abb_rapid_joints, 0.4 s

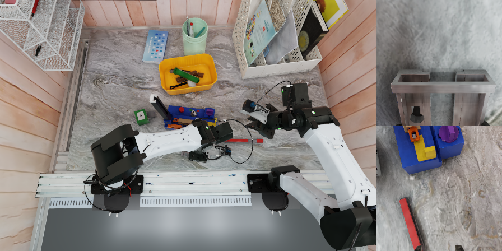R joints 6 60 46 -56 -29 -56, 206 -199 126, 22 52 -82, 92 -39 0, 26. L joints -68 110 74 -54 0 31, 125 -15 20, 0 0 -100, -99 16 0, 58. Camera -18 20 808, 30 1 -95, -1 -100 -1
T_ROB_R: MoveAbsJ [6.0,60.5,45.9,-55.9,-29.3,-55.9], vmax, fine, tool0;
T_ROB_R: g_MoveTo 25.8;
T_ROB_L: MoveAbsJ [-68.4,109.7,73.5,-53.6,-0.1,30.7], vmax, fine, tool0;
T_ROB_L: g_MoveTo 57.7;

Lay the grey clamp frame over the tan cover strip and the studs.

T_ROB_L: MoveAbsJ [-68.6,107.1,76.5,-61.7,-0.3,28.5], vmax, fine, tool0;
T_ROB_L: g_MoveTo 51.6;
